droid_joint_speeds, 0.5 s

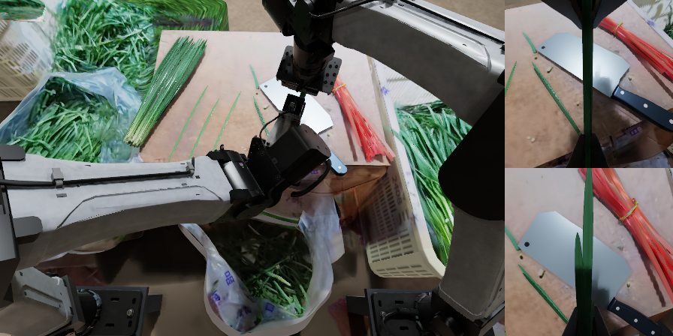R joints 32 125 113 -66 16 50, 424 -98 117, 32 -13 -94, -35 -94 1, 12. L joints -60 108 63 -3 -30 -28, 304 -54 84, 73 -26 -63, -35 -94 -1, 7. Camera 40 11 561, 41 0 -91, 1 -100 0

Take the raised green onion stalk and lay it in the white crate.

[0.00, 0.00, 0.00, 0.00, 0.00, 0.00, 0.89, 0.00, 0.00, 0.00, 0.00, 0.00, 0.00, 0.70]
